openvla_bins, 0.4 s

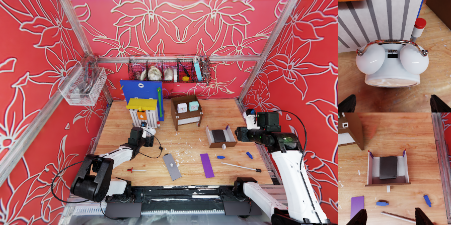R 374 101 697, 0 3 100, 100 -1 0, 59. L -152 160 911, 18 -12 98, 97 16 -16, 89. Camera 862, -1 -66 -75

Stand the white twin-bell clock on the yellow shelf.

128 128 128 128 128 128 162 128 128 129 128 128 128 246
